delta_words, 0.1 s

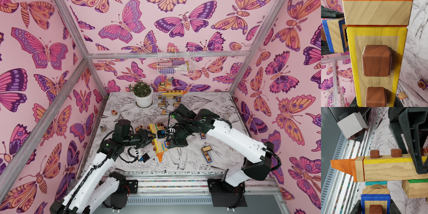R 30 631 265, -57 81 -15, -24 1 97, 31. L -44 659 310, 87 42 27, -40 91 -13, 31. Camera 908, -1 79 62, 100 2 0

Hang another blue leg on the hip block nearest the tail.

R right 0 tipaway 0 close 31 L right 0 tipaway 0 close 31
